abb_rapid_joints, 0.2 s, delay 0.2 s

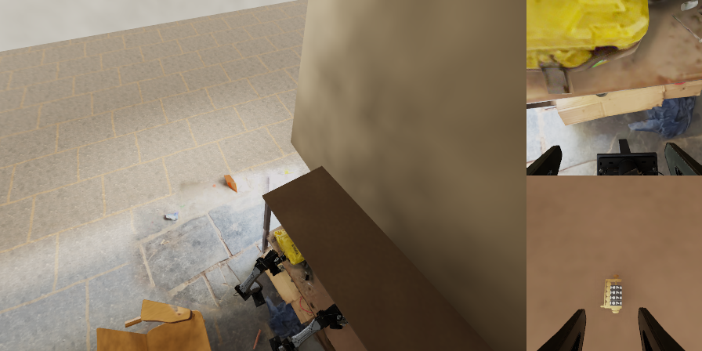R joints 9 96 108 -65 28 32, 417 -231 362, 59 -38 -72, -53 -85 2, 48. L joints 22 62 91 -91 11 20, 190 263 367, 49 -1 -87, -1 -100 0, 92. Camera -125 -211 2218, 24 55 -80, 92 -40 0
T_ROB_R: MoveAbsJ [9.3,96.4,107.7,-65.3,28.0,31.8], vmax, fine, tool0;
T_ROB_R: g_MoveTo 47.9;
T_ROB_L: MoveAbsJ [22.1,62.0,91.3,-91.4,11.0,19.6], vmax, fine, tool0;
T_ROB_L: g_MoveTo 92.2;

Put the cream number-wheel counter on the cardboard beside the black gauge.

T_ROB_R: MoveAbsJ [7.6,98.9,101.9,-58.1,28.3,32.5], vmax, fine, tool0;
T_ROB_R: g_MoveTo 47.8;
